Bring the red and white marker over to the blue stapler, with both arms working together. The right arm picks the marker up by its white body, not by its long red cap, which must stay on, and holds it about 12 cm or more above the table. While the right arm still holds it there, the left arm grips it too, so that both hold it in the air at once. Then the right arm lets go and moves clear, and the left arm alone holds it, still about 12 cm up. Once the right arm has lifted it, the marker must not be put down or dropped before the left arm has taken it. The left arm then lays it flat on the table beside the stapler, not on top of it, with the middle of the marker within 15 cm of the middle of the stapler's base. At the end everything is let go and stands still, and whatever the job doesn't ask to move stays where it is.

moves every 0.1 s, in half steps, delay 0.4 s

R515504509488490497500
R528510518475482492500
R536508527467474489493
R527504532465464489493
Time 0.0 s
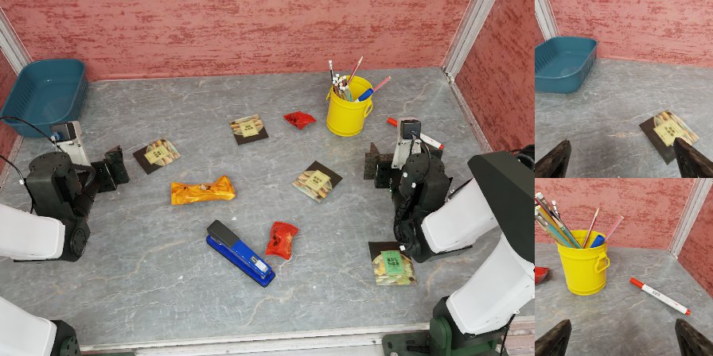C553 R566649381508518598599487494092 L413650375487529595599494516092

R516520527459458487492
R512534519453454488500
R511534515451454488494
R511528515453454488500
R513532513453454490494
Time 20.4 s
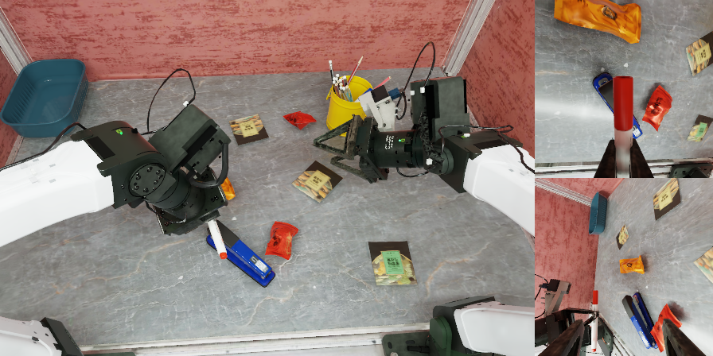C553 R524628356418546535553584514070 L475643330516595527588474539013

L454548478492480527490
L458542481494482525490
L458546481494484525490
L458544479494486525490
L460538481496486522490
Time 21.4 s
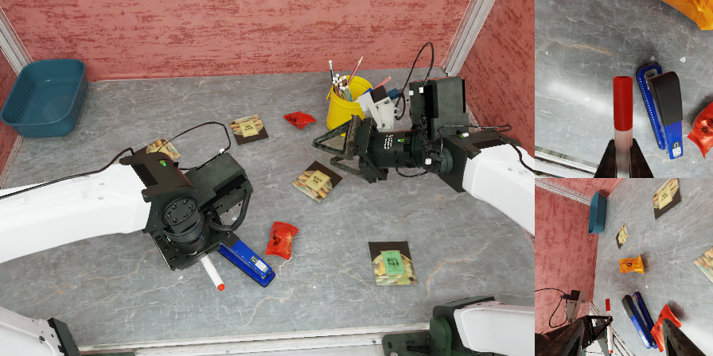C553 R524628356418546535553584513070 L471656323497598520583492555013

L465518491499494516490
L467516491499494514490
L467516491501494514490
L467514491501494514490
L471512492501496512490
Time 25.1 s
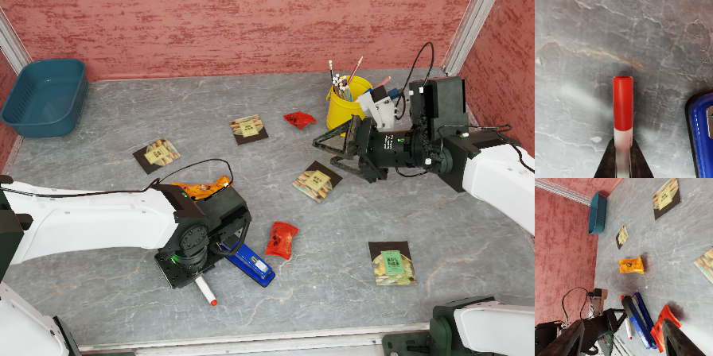C553 R524628357419546535553583514070 L464675323486597517580501560013

hold
hold
L500500498500500500522
L500500498500500500522
L500500498500500500517
hold
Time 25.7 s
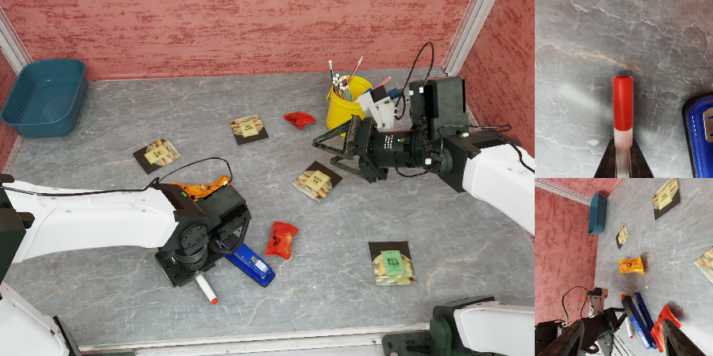C553 R524628357419546535553583513070 L464675323486597518580501560013

hold
hold
L500470500500500500506
L500438500500500500506
L502398500502500498508
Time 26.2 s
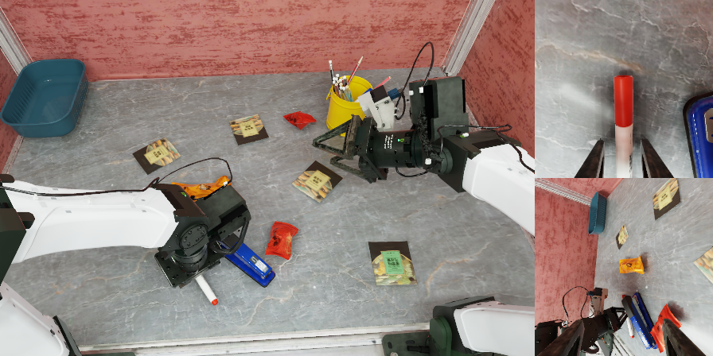C553 R524628357419546535553583513070 L464675323486597518580501560033

L506366504504500496505
L500372500
L491392491
L483432485494500506500
L483456485494500506500
L489472489
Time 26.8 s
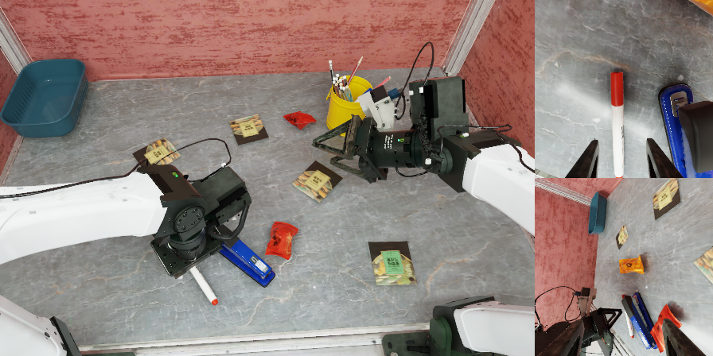C553 R524628357419546535553583513070 L466659325489597520580496560043

L495476492
L500476498
L504478500
L504478502
L506478504504500496500
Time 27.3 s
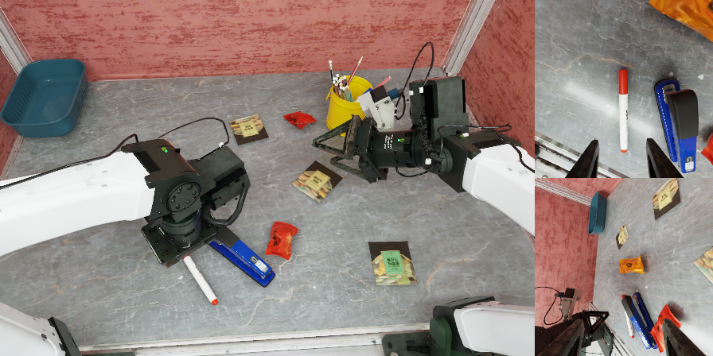C553 R524628357419546535553583513070 L464653323485597517580502560043

L504480502
L502488502
L500496500
hold
hold
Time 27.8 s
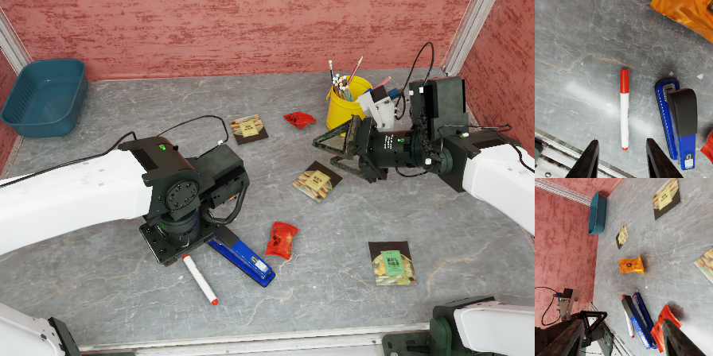C553 R524628357419546535553583513070 L464650323486597518580501560043

hold
hold
hold
hold
hold
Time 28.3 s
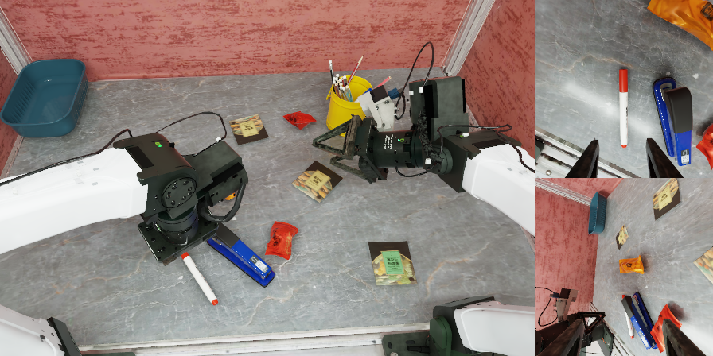C553 R524628357419546535553583513070 L464650323486597518580501560043

hold
hold
hold
hold
hold
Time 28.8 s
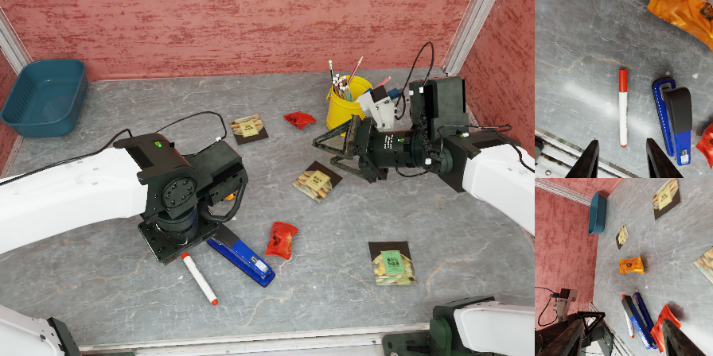C553 R524628357419546535553583513070 L464650323486597518580501560043

hold
hold
hold
hold
hold
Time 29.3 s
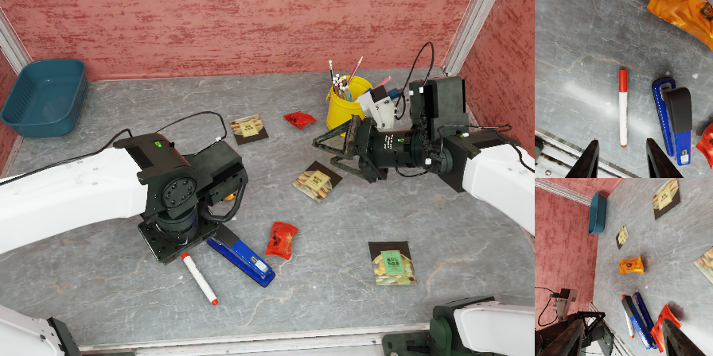C553 R524628357419546535553583513070 L464650323486597518580501560043

done
